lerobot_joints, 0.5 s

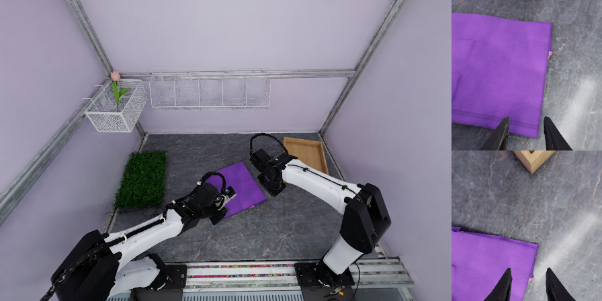R joints 36 101 80 -63 16 88, 308 -141 100, 23 -16 -96, -80 -59 -9, 37. L joints -41 74 35 -10 9 13, 231 59 79, 38 -55 -74, -84 -53 -3, 36. Camera -51 57 790, 64 -1 -77, -2 -100 0
{"right_j1.pos": 35.8, "right_j2.pos": 101.3, "right_j3.pos": 79.8, "right_j4.pos": -62.6, "right_j5.pos": 15.7, "right_j6.pos": 88.5, "right_grip.pos": 40, "left_j1.pos": -41.5, "left_j2.pos": 74.2, "left_j3.pos": 35.2, "left_j4.pos": -9.6, "left_j5.pos": 9.1, "left_j6.pos": 13.4, "left_grip.pos": 39}

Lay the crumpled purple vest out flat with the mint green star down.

{"right_j1.pos": 37.0, "right_j2.pos": 105.7, "right_j3.pos": 83.1, "right_j4.pos": -67.6, "right_j5.pos": 9.5, "right_j6.pos": 97.5, "right_grip.pos": 39, "left_j1.pos": -44.4, "left_j2.pos": 78.9, "left_j3.pos": 38.5, "left_j4.pos": -10.0, "left_j5.pos": 12.7, "left_j6.pos": 15.6, "left_grip.pos": 39}
